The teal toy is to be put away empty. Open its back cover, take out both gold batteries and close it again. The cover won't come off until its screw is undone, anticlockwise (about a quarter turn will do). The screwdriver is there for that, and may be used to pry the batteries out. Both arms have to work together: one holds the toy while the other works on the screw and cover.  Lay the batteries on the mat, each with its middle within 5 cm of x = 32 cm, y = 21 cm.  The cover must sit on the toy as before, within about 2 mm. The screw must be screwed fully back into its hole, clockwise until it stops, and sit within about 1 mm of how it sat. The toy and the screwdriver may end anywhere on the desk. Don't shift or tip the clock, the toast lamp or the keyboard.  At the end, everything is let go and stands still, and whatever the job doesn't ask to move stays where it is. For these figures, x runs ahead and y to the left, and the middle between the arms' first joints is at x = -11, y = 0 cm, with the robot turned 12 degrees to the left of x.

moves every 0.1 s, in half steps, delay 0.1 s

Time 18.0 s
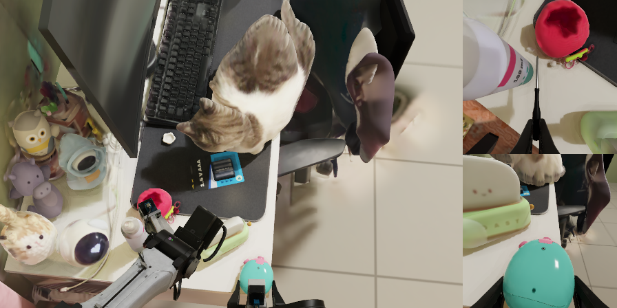C564 R518804322502531595600498499069 L470791335474589537589507545009

L533512488514582487500
L532522490515572488500
L533532492517566489500
L534534499515552488500
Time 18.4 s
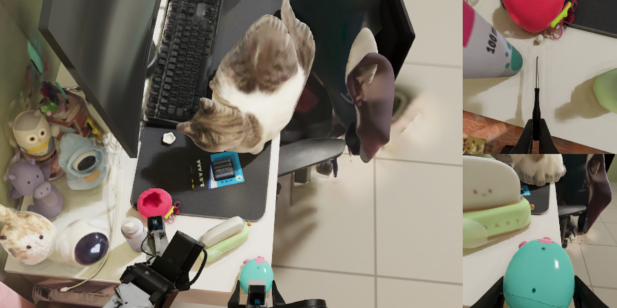C564 R518804323501531595600498499069 L469798328490589544599506511009

L535530507516540486500
L537512521517526484500
L537502528518516482500
L533498524514510485500
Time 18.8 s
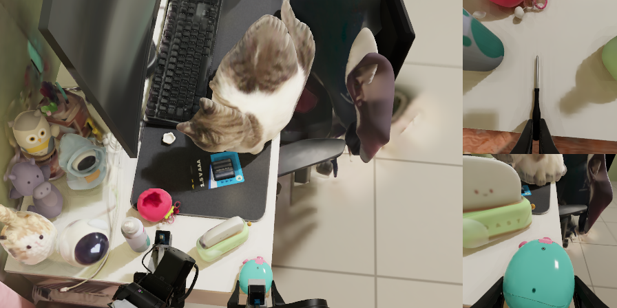C564 R518804322501531595600499500069 L470805326497589546600507494009

L528500519510508485500
L523500512506506488500
L521500508506506488500
L520500506504504488500
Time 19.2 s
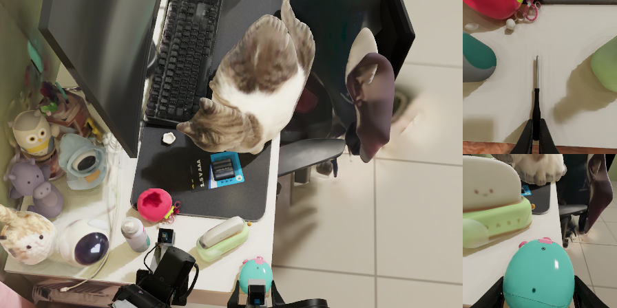C564 R518804322501531595600499500069 L471805328500587549600505492009

L518500505504504488500
L517500502503504490500
L517500502503504490500
L514500503502504492500
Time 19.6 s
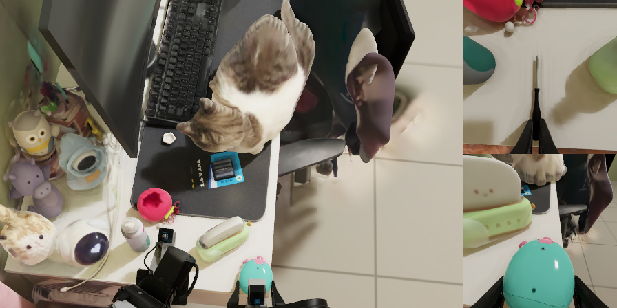C564 R518804322501531595600499500069 L472805328501586550600504492009

L511500501499502493500
L509500500498502495500
L507500499
L505500498
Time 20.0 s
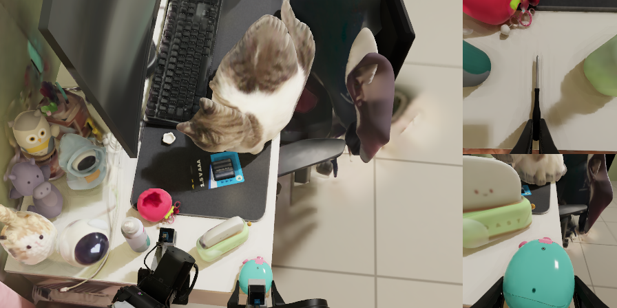C564 R518804322501531595600499500069 L473805329503586551600502491009

hold
hold
hold
hold
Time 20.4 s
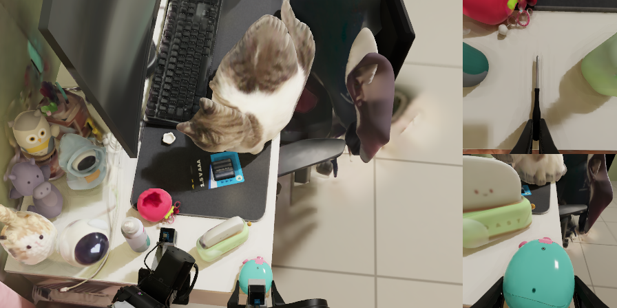C564 R518804322501531595600499500069 L473805329504586551600501490009

L501502498500500500514
L501502498500500500513
L498498504487498503508
L493496505475498505500
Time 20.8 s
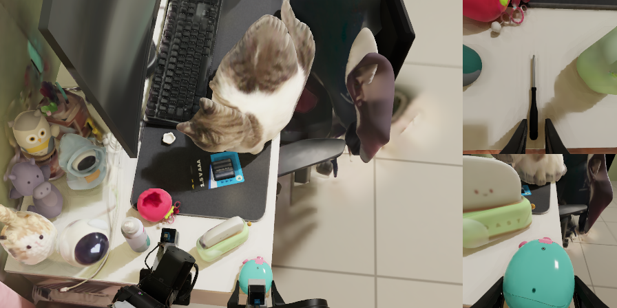C564 R518804322501531595600499500069 L474805328506587550599499489021

L495494509463498506500
L497492510461500507500
L497498501461502507500
L496500498463504506500
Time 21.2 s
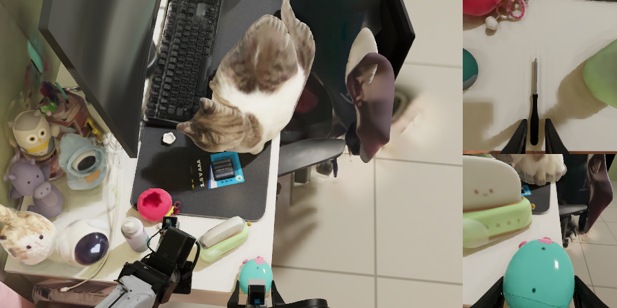C564 R518804322501531595600499500069 L474805330504594533600499492021

L496502498475504505500
L495502497487504504500
L495504497495504504500
L494504499
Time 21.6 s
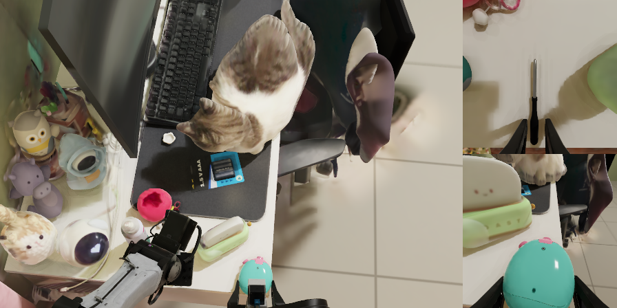C564 R518804322501531595600499500069 L474806330503598521600499491021

L496504500
L496504500
L494504499
L494504499
L494504499
L494504499
L494504499
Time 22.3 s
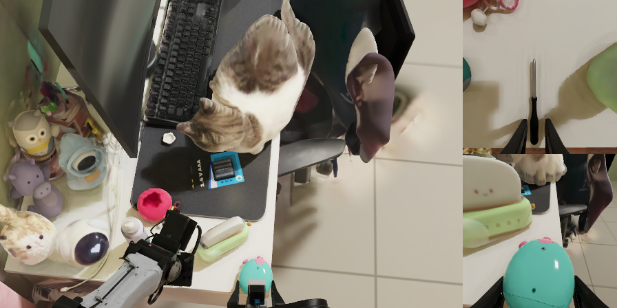C564 R518804322501531595600499500069 L475806330503598521600499490021

L494504499
L494504499
L494504499
L494504499
L494504499
L494504499
L494502499498500504495
L494500499498500504495
L496500500499500502491
L498500499499500502493
hold
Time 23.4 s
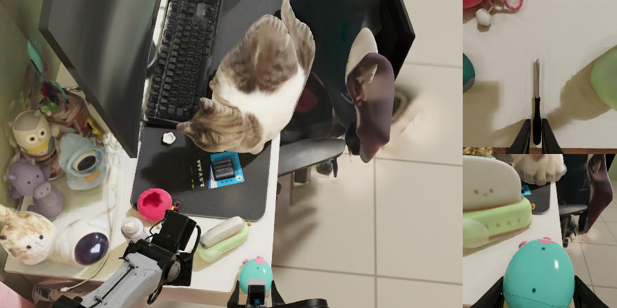C564 R518804322501531595600499500069 L474806330501598521600501491012

hold
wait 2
L502500501500500500495
L502500501500500500495
L502500501500500500495
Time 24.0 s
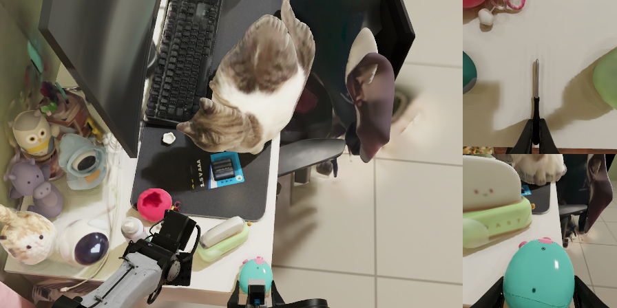C564 R518804322501531595600499500069 L473806330501598521600501491009

L502500501500500500495
L502500501500500500495
L500500500500500500508
hold
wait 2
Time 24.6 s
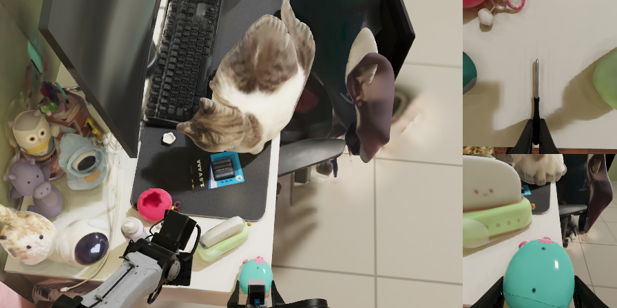C564 R518804322501531595600499500069 L473806330501598520600501491009

L500492500
L500484500
L500466496494500499500
L499448493488500501500
L497432485481500502500
L494426472473500504500
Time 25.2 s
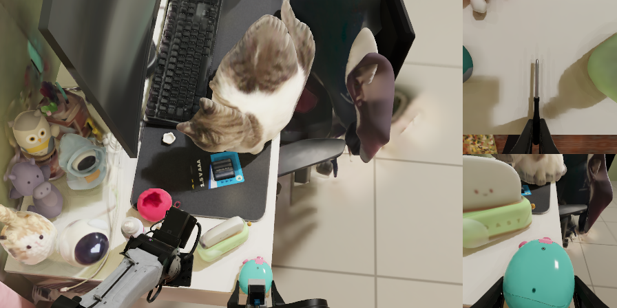C564 R518804322501531595600499500069 L474803328502599514600499490009

L487440446465500507500
L482454426458500508500
L477468409453500509500
L478472410454500510500
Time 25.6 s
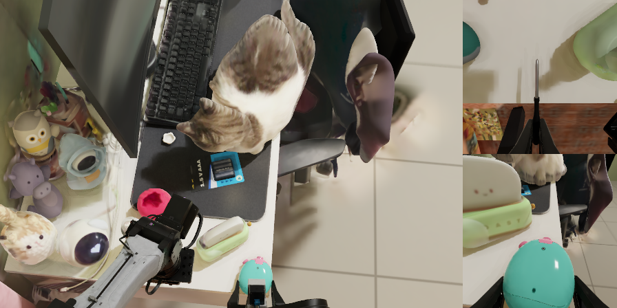C564 R518804322501531595600499500069 L475795323501600498600499490009

L484476435467500508500
L484476447472500506500
L487476455478500504500
L490476459479500505500
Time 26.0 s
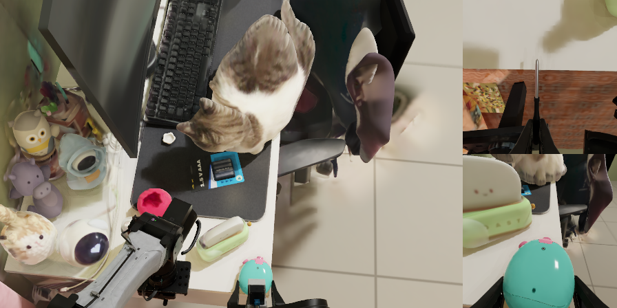C564 R518804322501531595600499500069 L473793312499598479600500491009

L490476463482502504500
L491480473487502504500
L491482478489502503500
L493482478489502503500
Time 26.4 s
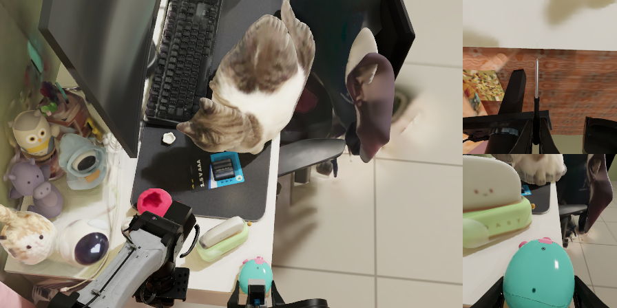C564 R518804322501531595600499500069 L472792307498595470600500492009

L493482478489502503500
L493482478489504503500
L493482478489504503500
L492482485494504504500
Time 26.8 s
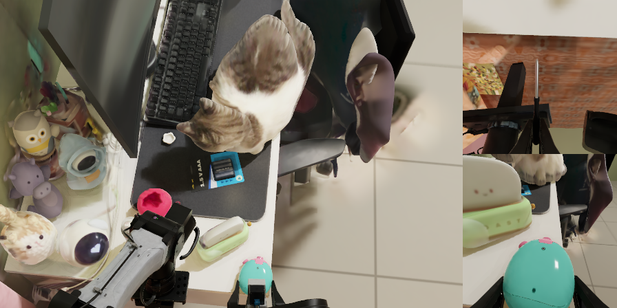C564 R518804322501531595600499500069 L472791305498594465600500492009

L492484489
L494486495
L493486496
L493486496
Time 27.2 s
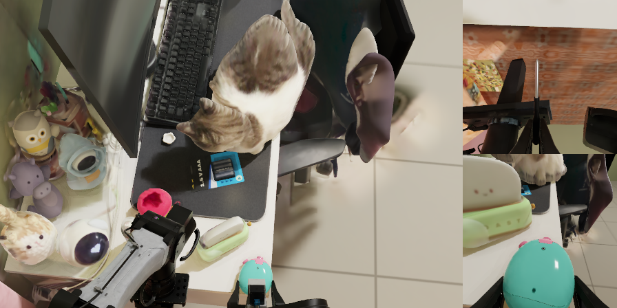C564 R518804322501531595600499500069 L472791303497593463600500492009

L493486496
L494488499
L496490500
L495494502
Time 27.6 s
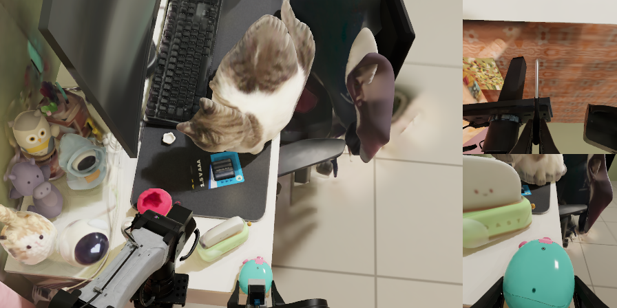C564 R518804322501531595600499500069 L472790303497592462600500491009

L497496501
hold
hold
hold
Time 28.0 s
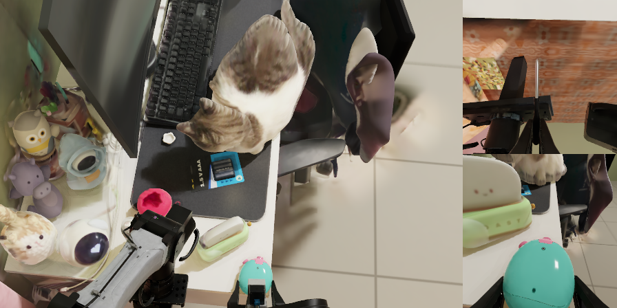C564 R518804322501531595600499500069 L471789302496593462600500490009

hold
L500522500
L499542497
L501562503494500499500
L501576507488498501500
L504568518488498501500
